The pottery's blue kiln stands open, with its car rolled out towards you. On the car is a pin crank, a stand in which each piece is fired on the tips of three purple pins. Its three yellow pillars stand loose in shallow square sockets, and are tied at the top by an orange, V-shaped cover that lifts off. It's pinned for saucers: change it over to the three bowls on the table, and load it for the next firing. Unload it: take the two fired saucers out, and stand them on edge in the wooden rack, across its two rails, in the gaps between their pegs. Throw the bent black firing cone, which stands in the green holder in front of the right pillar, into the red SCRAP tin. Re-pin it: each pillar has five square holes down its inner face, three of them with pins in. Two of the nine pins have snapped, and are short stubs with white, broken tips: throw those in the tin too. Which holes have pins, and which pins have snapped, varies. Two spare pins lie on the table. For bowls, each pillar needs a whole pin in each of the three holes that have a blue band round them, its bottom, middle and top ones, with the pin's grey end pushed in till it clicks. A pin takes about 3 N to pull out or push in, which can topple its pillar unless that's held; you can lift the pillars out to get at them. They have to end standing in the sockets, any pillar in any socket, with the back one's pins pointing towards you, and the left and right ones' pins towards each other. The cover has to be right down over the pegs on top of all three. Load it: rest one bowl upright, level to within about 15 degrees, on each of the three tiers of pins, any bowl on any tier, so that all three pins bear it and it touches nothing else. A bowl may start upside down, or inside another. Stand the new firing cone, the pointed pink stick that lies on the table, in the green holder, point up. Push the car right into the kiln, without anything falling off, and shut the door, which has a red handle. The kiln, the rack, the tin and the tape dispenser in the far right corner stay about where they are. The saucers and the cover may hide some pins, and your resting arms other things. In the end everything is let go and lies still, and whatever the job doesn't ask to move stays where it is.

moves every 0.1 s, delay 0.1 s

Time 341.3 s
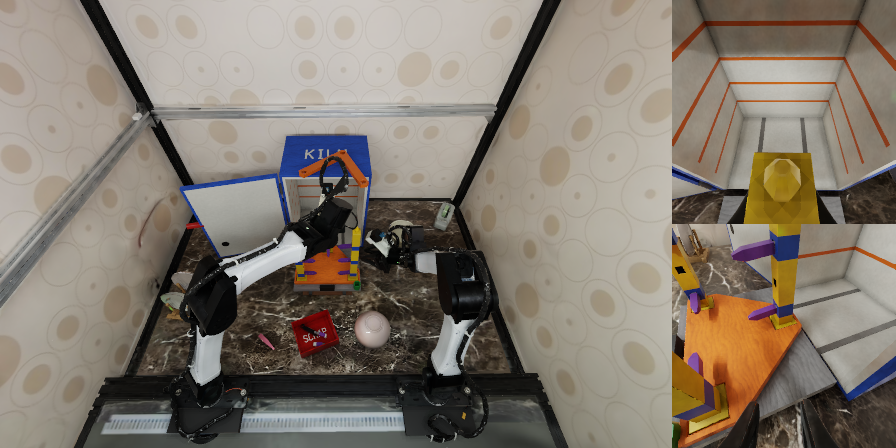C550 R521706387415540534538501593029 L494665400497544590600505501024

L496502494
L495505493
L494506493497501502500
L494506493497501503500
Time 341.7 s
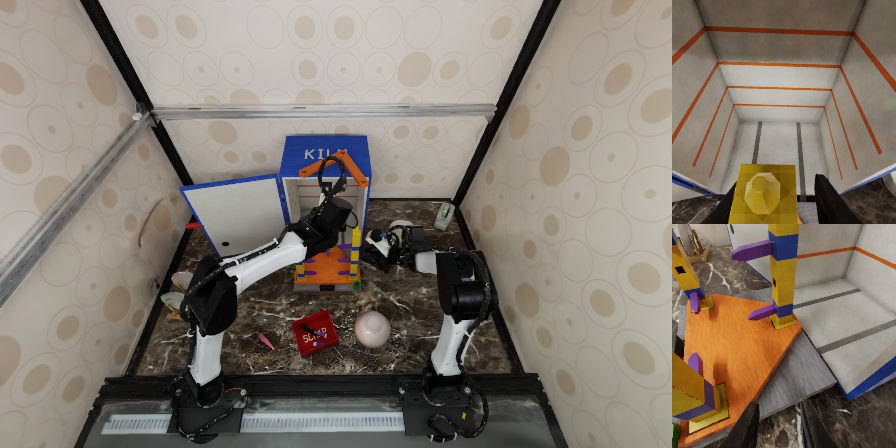C550 R521706387415540534538501593029 L495664401498541591600501501046

L494506492497501503500
L495504492497500503500
L494504492497500503500
L494504493497500503500
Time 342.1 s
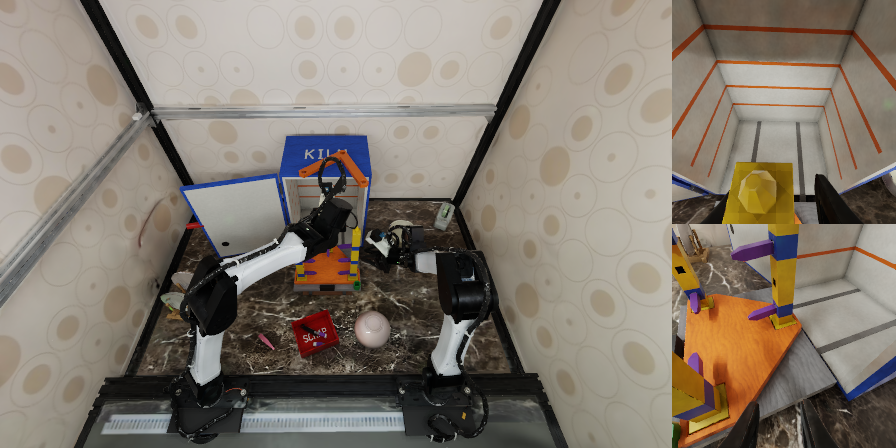C550 R521706387415540534538501593029 L495665401499541591600501501046

L494504493497500504500
L494504493497500504500
L494504493497500504500
L493504493497500504500
L494504493497500504500
L494504493497500503500
L494504493497500503500
L494504493498500503500
L494504493498500503500
L494504493498500503500
L494501493498501503500
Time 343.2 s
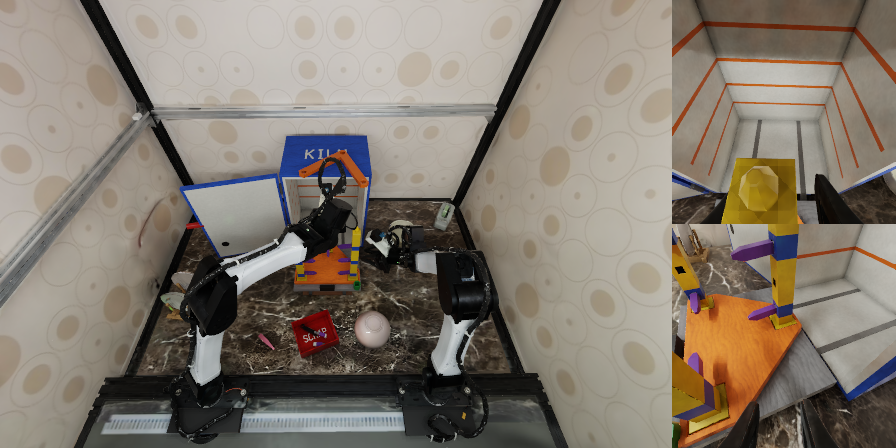C550 R521706387415540534538501593029 L495665400498542591600501501046

L494500494498500503500
L495498494
L496496495
L496496495
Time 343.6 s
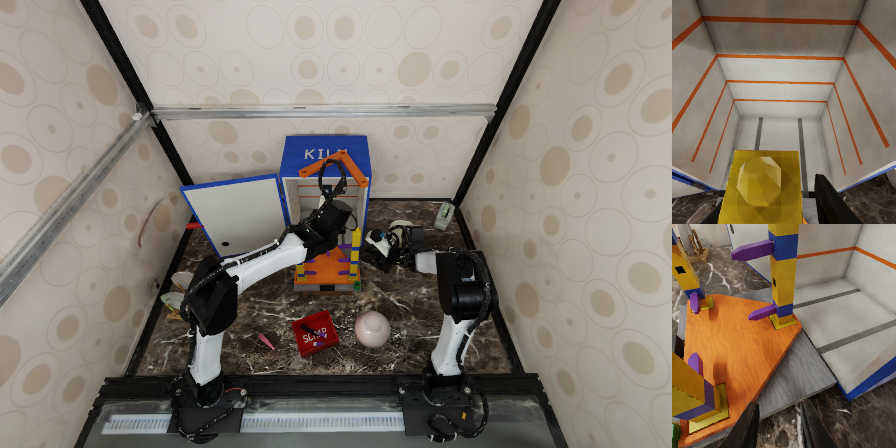C550 R521706387415540534538501593029 L495667400498543590600502501046

L496496495
L496495495
L496496495
L496496495
L496495495
L496495495
R502485501500504498500 L496492489
R504470502500507497500 L495489482498501501500
R504467503500508497500 L495488481
R505457505501509497500 L495484477
R506456506500510496500 L495484475498501500500
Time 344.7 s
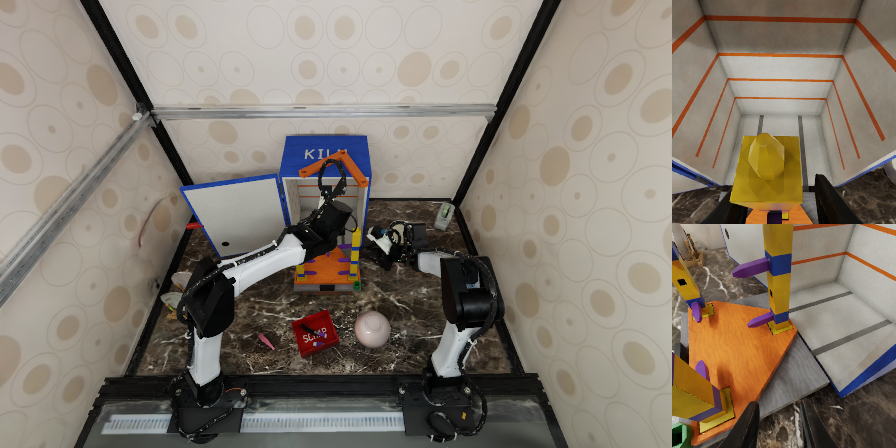C550 R521700387417542538542501591029 L495665398499544590600502500046

R505466505499509497500 L495490479
R506463504499510497500 L494491477497500502500
R507461504498511496500 L493491475497499502500
R508454505498512496500 L493488469497499502500
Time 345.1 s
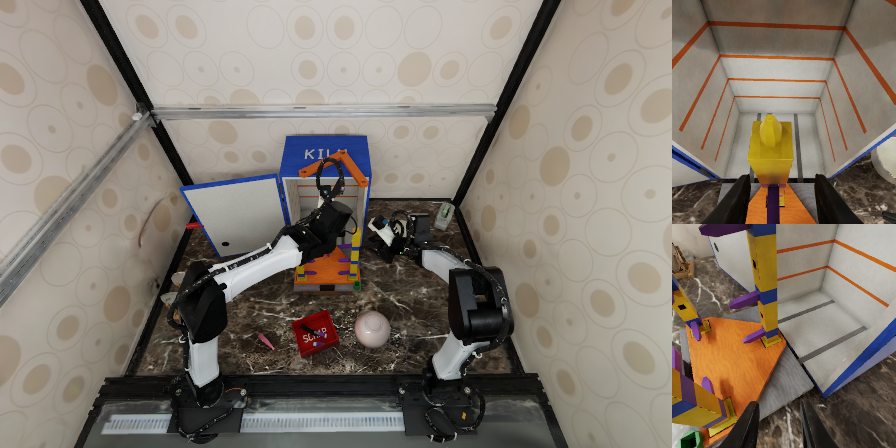C550 R523690389421544544549500587029 L495662393501544590600501499046

R508447506500513496500 L492484465498499502500
R507461503500510497500 L491486472
R507464501499511497500 L489486471499498503500
R508464502498512498500 L488487469498498504500
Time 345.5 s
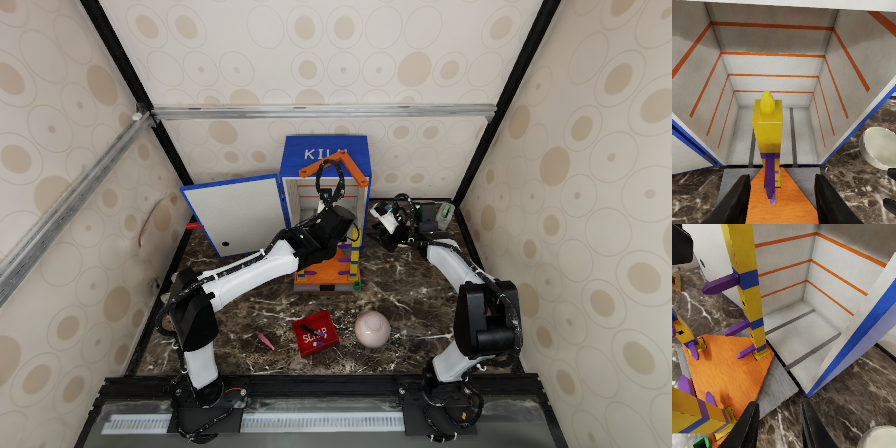C550 R524676391427546551556498583029 L496657385502545589600499498046

R507467502499510498500 L489491472498498504500
R508457503502511499500 L489488468499498503500
R509455502502512499500 L488485466499497503500
R507461502501511499500 L488488471499497504500
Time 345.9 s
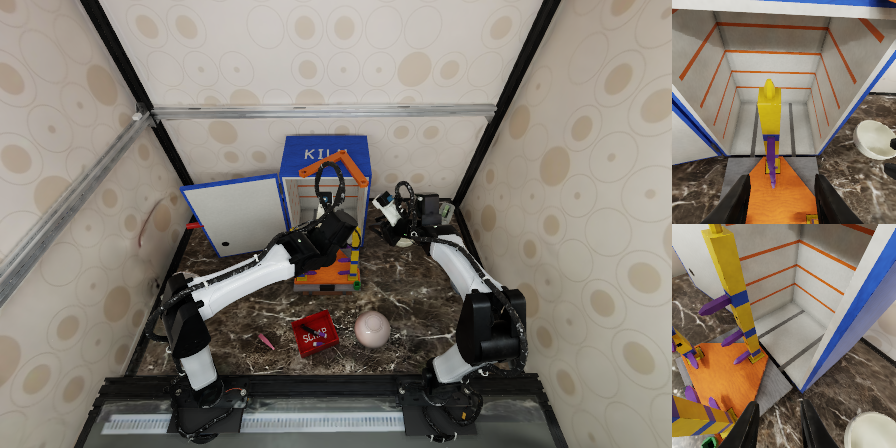C550 R526668392432548556563499577029 L496654377503546589600499497046

R507456502502512500500 L487487469498498504500
R509454502502513500500 L485485468498498504500
R509455502502513501500 L484482468499498503500
R508450503504514501500 L481482465498500503500
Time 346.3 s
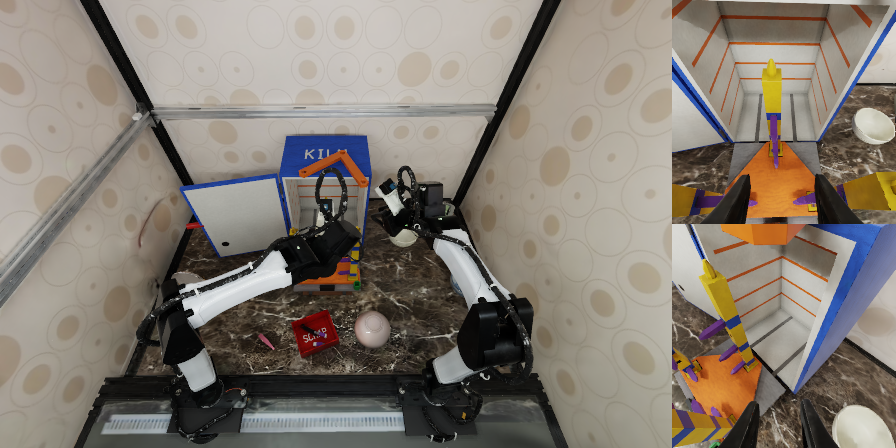C550 R527657393438548562570498571029 L496653369502549587600501497046

R507448503504515502500 L476486465496501503500
R506449503504516502500 L474491466494502504500
R498451509504517503508 L469502465490504506500
R492457514504519504508 L466515463486507509500
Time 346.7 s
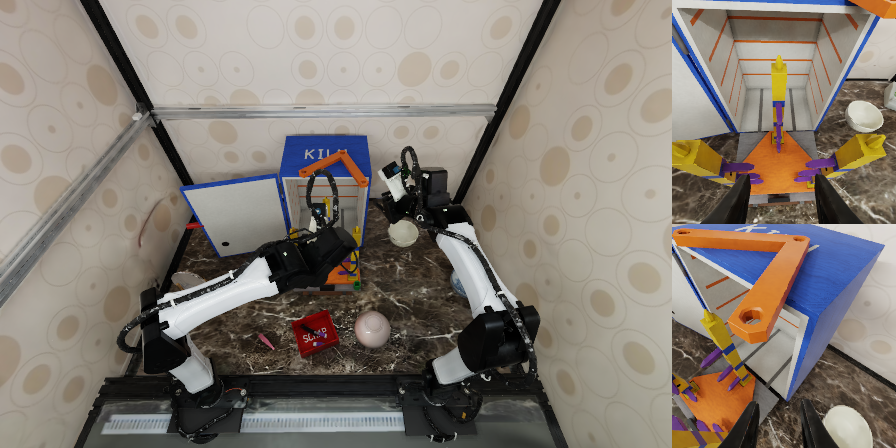C550 R528643395445544571578497563030 L492647359505551586600500495046

R490467516503517504505 L468520466486508509500
R485480523502518505514 L469522465486510508500
R482487528502519505514 L470522465486512506500
R476485531504520506508 L469523463486514506500
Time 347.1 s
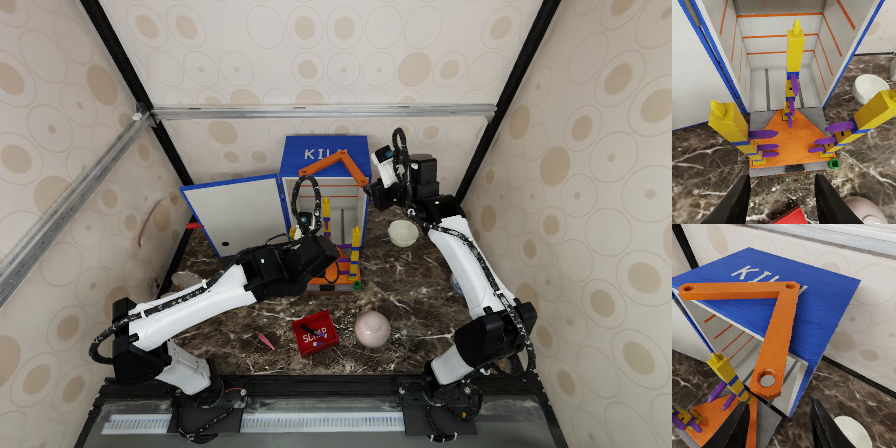C550 R521634398452541578585499553046 L483650351508560580599502488046

R486482525506516505500 L478516472489511506500
R498480518507514505500 L477517473491512505500
R507479513507511504500 L474521471491514504500
R506478511507509504500 L468525467491516504500
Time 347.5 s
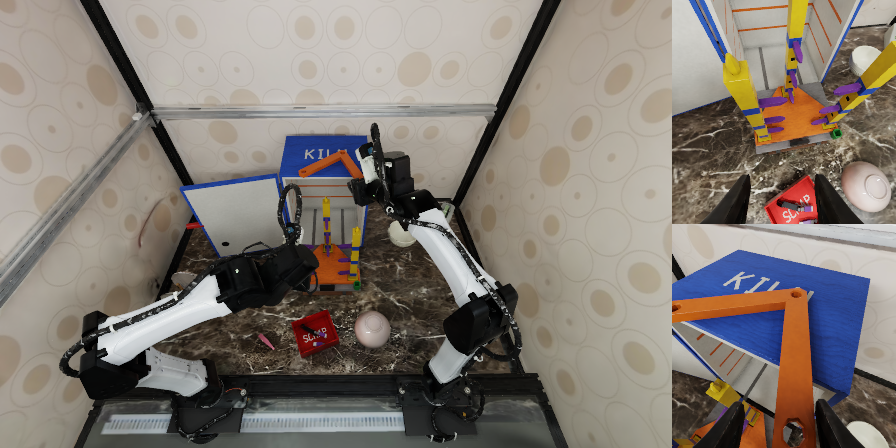C550 R513635403459541581589501545050 L476654343515567573598502478046

R505479510507507503500 L465520471494519500500
R503483509506505503500 L464520477496520498500
R502485508506504502500 L471520484497518499500
R502485507506503502500 L476518492500521498500
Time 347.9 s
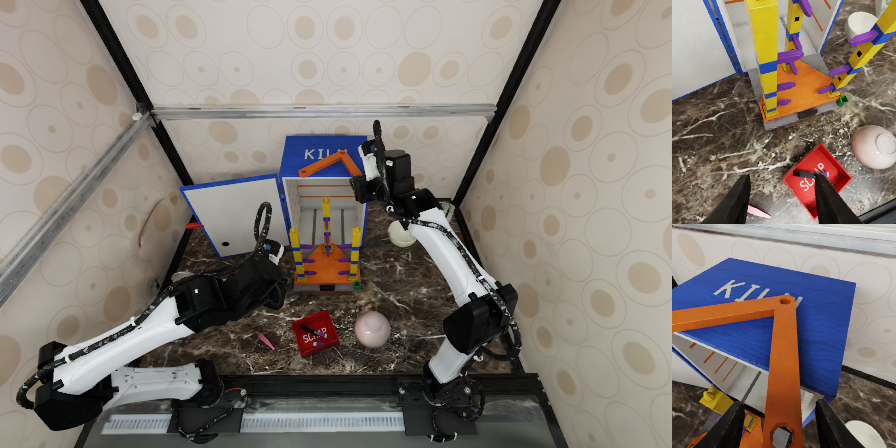C550 R514634405462540583591502541050 L463661335526570566594498465046

R502485507506503502500 L478519500503523497500
R502485506505503502500 L482518501504521497500
R502485506505503502500 L485514501508524496500
R502485506505503502500 L488512504512527494500
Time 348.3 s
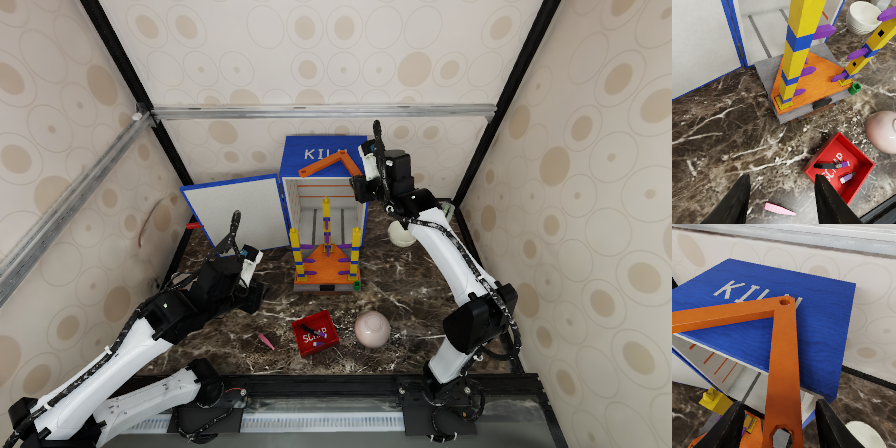C550 R514634405462540583591502541050 L451667337533569564591495458046

R502486506505503502500 L490511503510523495500
R502487506505503502500 L494509501513524496491
R502487506505503502500 L501502499516526495491
R502487506505503501500 L496505501515522495495
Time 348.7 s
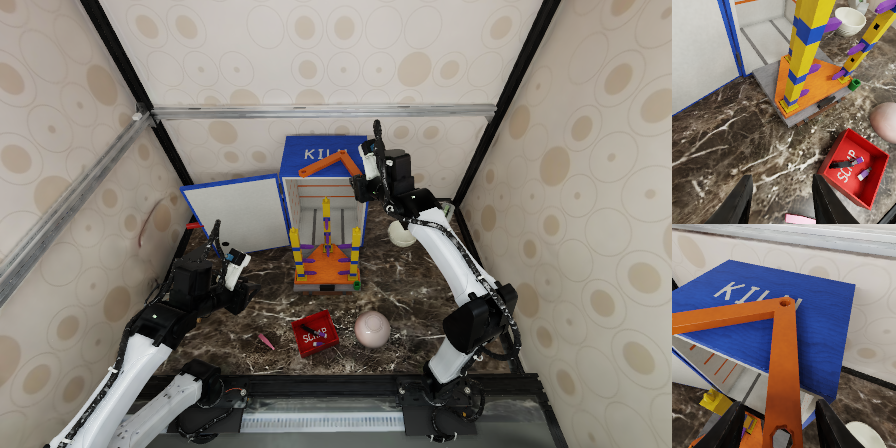C550 R514633405462539583591502541050 L443671339545562564584494447043

R502487506505503501500 L501502498512519497500
R502486506505503501500 L506498497512519497493
R502486506505503501500 L505499497511517497493
R502487506505503501500 L500503498509513496500
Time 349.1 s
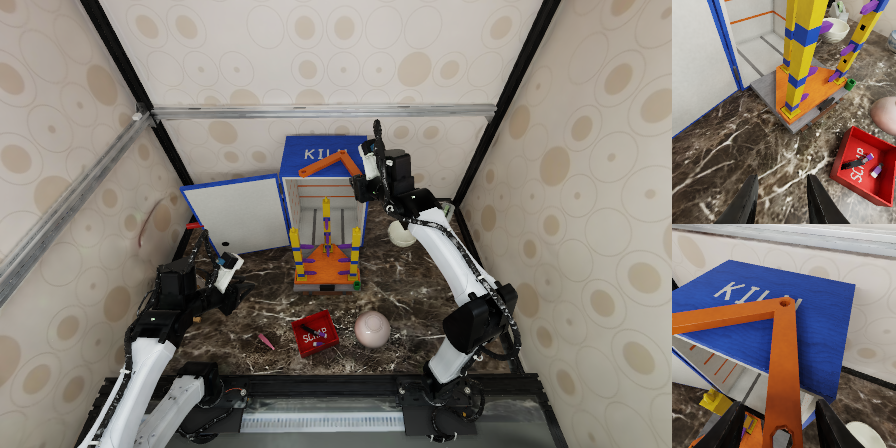C550 R514633405462539583591502541050 L439674341554554565577498437035

R502487505505503501500 L500504497508512497500
R502487505505503501500 L503503496508512497500
R502487505505503501500 L502502497508511497500
R502487505505503501500 L502503497507510497500
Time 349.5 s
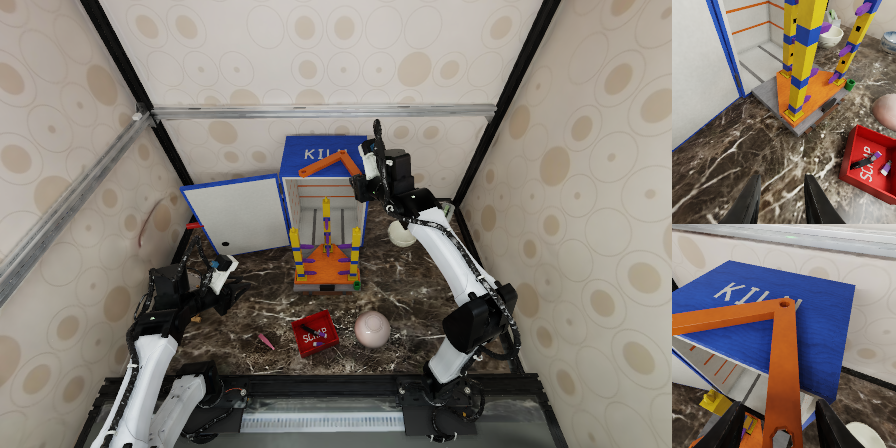C550 R514633405462539584591502541050 L435676343559547565573501432032

R502487505505503501500 L501502497506510497500
R502488505505503502500 L504501496505509497500
R501490504504502502500 L506500495504508498500
R500494502 L507500493503506498500
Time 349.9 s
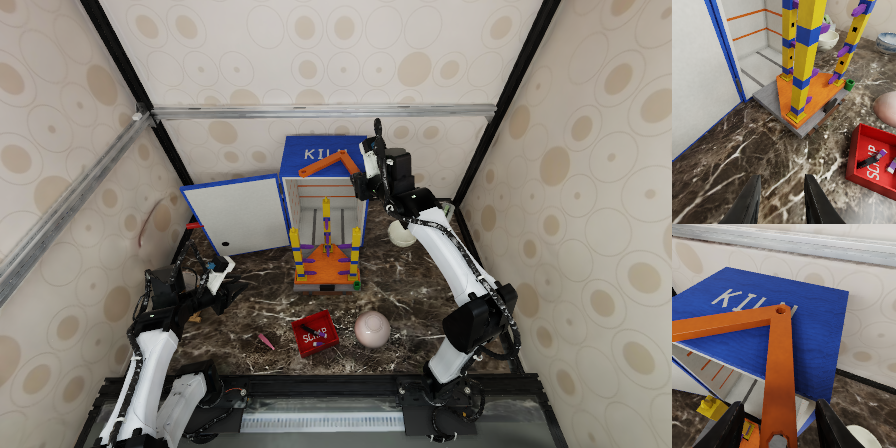C550 R515631406463537585592501539050 L433677344562544564571503429032

R500497501 L506500493501505498500
R500497501 L506501494500504498500
R500498501 L506501494500504498500
R500498500 L505501494500504498500
R500498501 L505501494500504498500
R500498501 L505501494500504498500
R500498500 L505501494500504498500
L505501494500504498500
R500498500 L505500494500504498500
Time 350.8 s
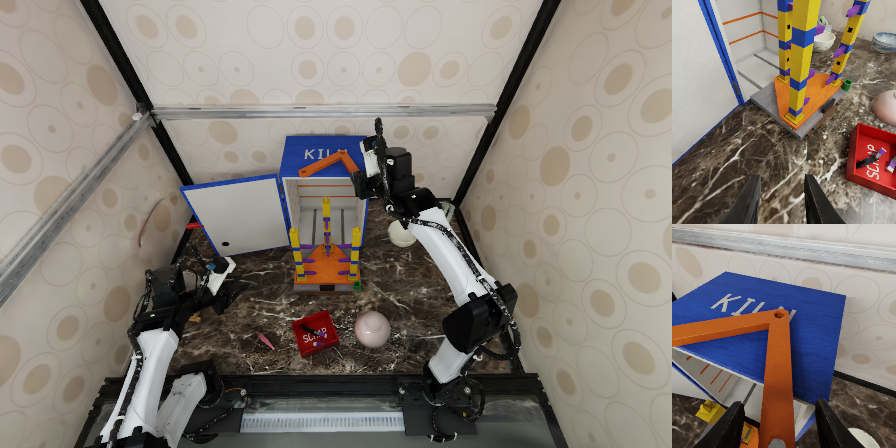C550 R515630406463535586592501539050 L434677344564543564569505428032

L505500494500504498500
L505500494500504498500
L505500494500503498500
L505500494500503498500
L505500494500503498500
L505501494499503498500
L505501494499503498500
L505501494499503498500
L505501494499503498500
L505501494499503498500
L504501494499503498500
L504502495499503498500
L503502496
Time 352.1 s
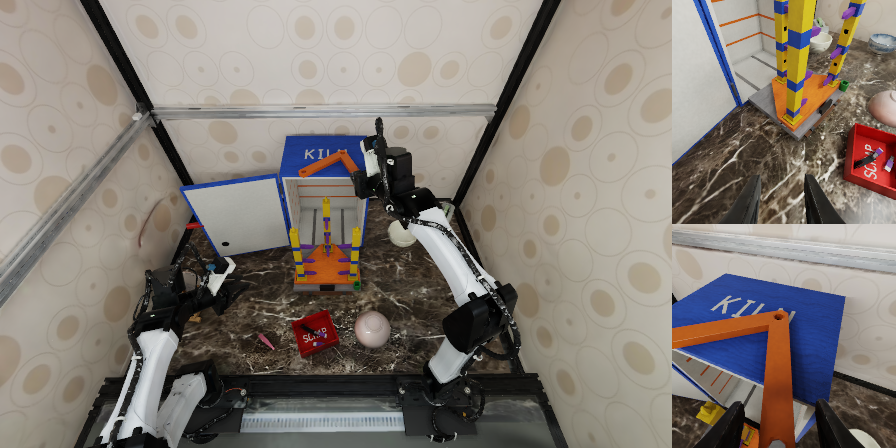C550 R515630406463535586592501539050 L434676343565542563568504427032

L502502497
L501503497
L501503498
R498503504 L501503498
